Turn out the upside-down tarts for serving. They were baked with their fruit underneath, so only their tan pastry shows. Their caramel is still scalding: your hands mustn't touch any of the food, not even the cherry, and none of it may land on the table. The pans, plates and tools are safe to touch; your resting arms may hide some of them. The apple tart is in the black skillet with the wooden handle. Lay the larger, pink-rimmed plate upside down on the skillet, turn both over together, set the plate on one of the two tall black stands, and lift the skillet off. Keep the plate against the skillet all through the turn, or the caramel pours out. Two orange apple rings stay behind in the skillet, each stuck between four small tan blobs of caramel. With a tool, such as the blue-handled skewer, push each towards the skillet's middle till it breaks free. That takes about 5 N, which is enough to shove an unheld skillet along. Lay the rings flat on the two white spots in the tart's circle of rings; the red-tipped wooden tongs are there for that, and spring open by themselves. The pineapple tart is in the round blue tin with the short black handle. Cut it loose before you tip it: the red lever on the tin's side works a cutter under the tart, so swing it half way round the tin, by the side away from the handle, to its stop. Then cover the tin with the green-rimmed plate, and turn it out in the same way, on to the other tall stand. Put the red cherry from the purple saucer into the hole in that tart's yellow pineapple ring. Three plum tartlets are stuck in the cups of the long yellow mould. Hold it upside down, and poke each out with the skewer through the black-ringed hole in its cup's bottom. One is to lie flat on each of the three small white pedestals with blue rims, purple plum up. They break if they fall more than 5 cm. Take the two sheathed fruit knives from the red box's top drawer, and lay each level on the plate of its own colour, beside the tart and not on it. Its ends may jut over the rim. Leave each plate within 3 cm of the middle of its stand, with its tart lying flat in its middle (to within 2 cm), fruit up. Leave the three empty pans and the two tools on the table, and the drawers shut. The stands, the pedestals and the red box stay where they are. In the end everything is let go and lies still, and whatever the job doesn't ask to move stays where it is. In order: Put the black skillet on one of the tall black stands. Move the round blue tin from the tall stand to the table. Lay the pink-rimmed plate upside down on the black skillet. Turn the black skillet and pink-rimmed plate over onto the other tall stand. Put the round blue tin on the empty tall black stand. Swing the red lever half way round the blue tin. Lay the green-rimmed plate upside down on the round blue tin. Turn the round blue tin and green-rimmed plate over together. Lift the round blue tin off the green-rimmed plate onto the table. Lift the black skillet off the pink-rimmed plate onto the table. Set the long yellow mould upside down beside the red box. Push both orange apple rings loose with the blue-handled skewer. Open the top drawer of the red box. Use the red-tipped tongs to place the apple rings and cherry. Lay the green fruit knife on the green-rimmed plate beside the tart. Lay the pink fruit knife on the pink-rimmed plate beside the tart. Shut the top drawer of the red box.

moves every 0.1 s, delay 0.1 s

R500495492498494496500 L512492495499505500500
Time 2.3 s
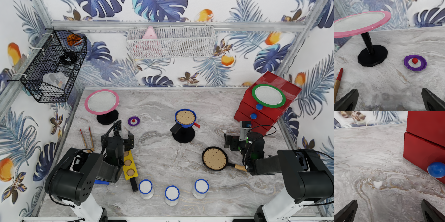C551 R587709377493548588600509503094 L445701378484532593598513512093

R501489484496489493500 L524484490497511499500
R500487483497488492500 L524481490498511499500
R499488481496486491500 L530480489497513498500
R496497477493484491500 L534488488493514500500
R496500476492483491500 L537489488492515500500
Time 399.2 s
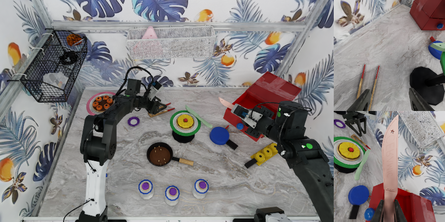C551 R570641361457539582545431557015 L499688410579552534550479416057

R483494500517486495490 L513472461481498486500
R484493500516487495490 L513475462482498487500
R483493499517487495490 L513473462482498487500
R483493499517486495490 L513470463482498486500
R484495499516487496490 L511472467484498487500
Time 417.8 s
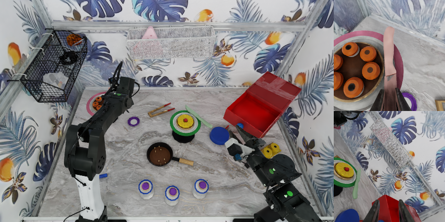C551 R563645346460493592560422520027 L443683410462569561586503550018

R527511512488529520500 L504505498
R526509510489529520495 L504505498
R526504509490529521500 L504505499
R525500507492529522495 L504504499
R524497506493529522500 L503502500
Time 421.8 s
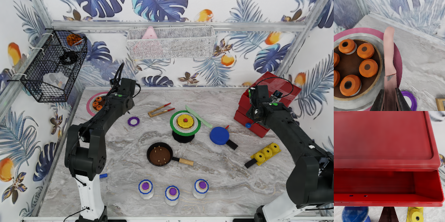C551 R609674379549573548570500428000 L444684410463570561587503549018

R513491519504501498500
R513491518504501498500
R512492517504501497500
R513492516504501497500
R513492517503501497500
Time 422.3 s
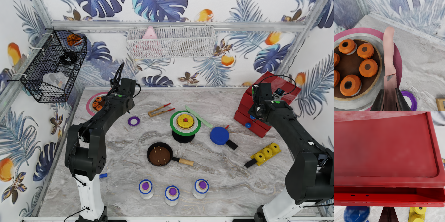C551 R611674382549573548570501429000 L444684410463570561587503549018

R513491516503501498500
R511491514503501498500
R509492511503501498500
R508492510503502497500
R508492510503502497500
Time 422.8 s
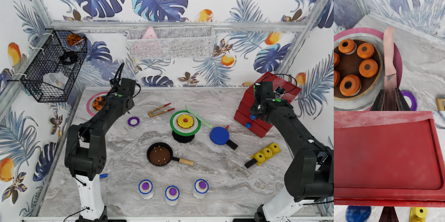C551 R612674384548573549570501429000 L444684410463570561587503549018

R509492510503502497500
R509492509503502497500
R508492509503502497500
R508492509503502497500
R508492509503502497500
R508492509503502497500
R509492509503502497500
R508493507503502498500
R507494505503502498500
R506495504502502498500
R506495504502502498500
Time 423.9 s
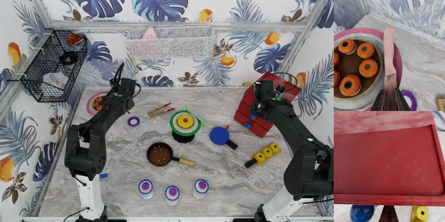C551 R613673385548572549570501429000 L444684410463570561587503549018

R506495504502502498500
R506495504502502498500
R506495504502502498500
R506495503502502498500
R506496502502502498500
R505496502
R504496501
R505497501
R505497501
R504496502
R504497501 L500500500500500500514
R505497501 L500500500500500500508
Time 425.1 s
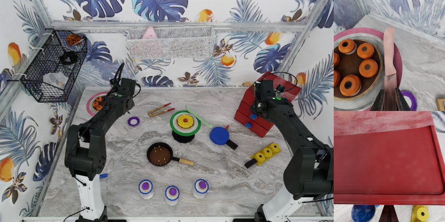C551 R613673386549572549570501429000 L444684410463570561587503549018

R504496501 L500500500500500500506
R504497501
R504497501
R505497501
R505497501
R500495497 L501494500501500499500
R496493493 L501487500503500499500
R490490487 L502480498504500499500
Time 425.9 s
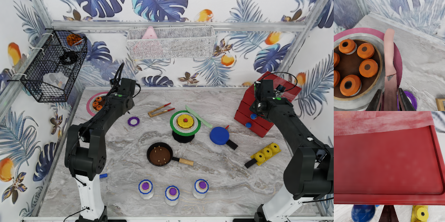C551 R613673386549572549570501429000 L444684410463570561587503549025

R484488480 L503473497506500498500
R477486472 L506462489508501498505
R472487464 L509453482510502497505
R473493460497501501500 L509461471508502498513
R477498460495501501500 L508473467506501498510
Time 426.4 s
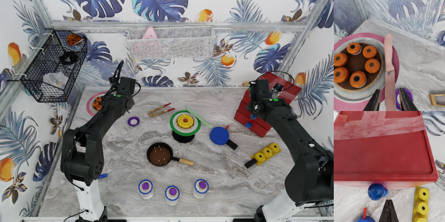C551 R605666382551567554570504429000 L446674405465566567588499547034

R482502463494502501500 L505487468503500499505
R490506469494502501500 L502493480
R495507475494502501540 L502493484502499498510
R499508479495502500540 L501492485503498498510
R499507481495501500525 L502492483503499498506
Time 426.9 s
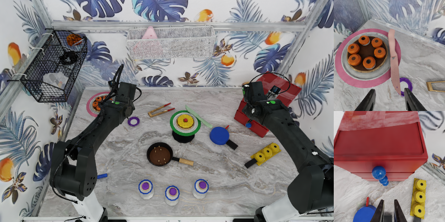C551 R601664377551568553569504428027 L447673396465566567589500546046

R498507482495500500500 L502490485503499498500
R498507483495500501500 L501490488503499498500
R497507483495500501500 L501491489503498498500
R497507483495500501500 L501493489502498498500
R497506483496500501500 L501493488502499498500
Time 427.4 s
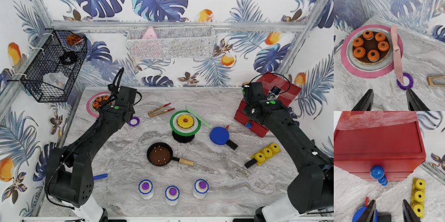C551 R601665377551568552569503428040 L448673392465565568589499546049

R497506484496500500500 L500493489
R497506484496500500500 L500493491
R497506484496500500500 L500493495
R498506484496499501500 L500494496
R497507484496499501500 L500495496
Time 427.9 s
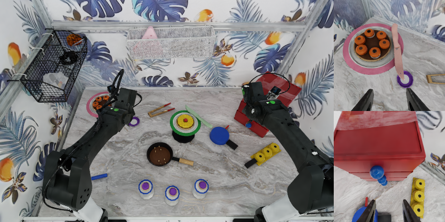C551 R601665376552568552569503427040 L448672390466565568589498546049

R498505486496500501500 L500495496
R497505489496500501500 L500495496
R497505489496499501500 L500495496
R497504490497499501500 L500495496
R497504491 L500495496
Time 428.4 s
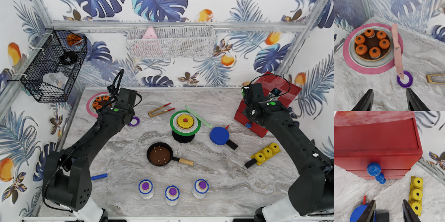C551 R601665375552569551569502427040 L449672389466565568588497547049

R497504491497499501500 L499497497
R497504491497499501500 L499499498
R497504491497499501500 L499501499
R497504491497499501500 L499502499
R497504491497499501500
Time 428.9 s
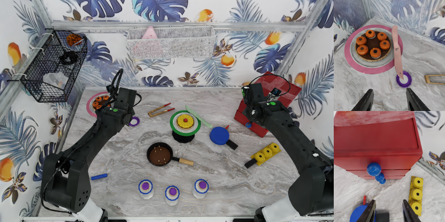C551 R601665375552569551569502427040 L449671389466564569588496547049

R498503492
R498503494
R499502497
R498503498
R498503498
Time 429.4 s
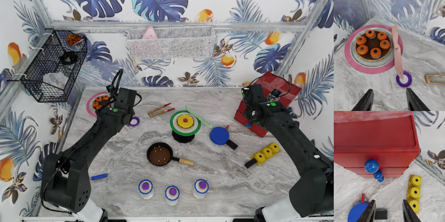C551 R601666373552570550569501427040 L449671389466564569588496547049

R498503498
R498502499
R498501499
R498501499
R498501499
R498501499
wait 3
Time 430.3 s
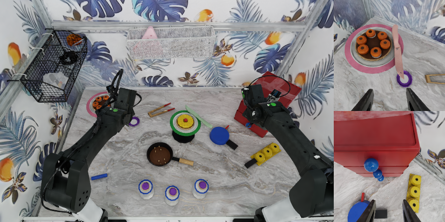C551 R601666373551570549569501428040 L448671389466565568588497547049

hold
hold
hold
hold
hold
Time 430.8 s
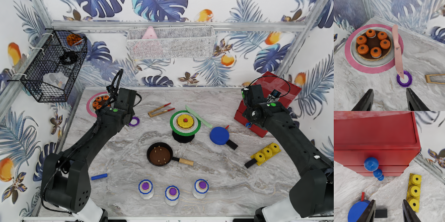C551 R601666372551571549569501428040 L448671389466565568588497547049

hold
hold
hold
hold
hold
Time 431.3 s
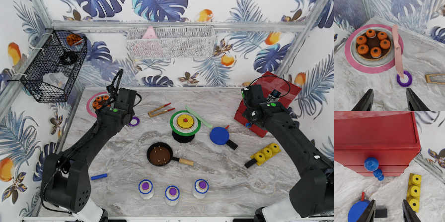C551 R601666372551571549569501428040 L448671389466565568588497547049

done
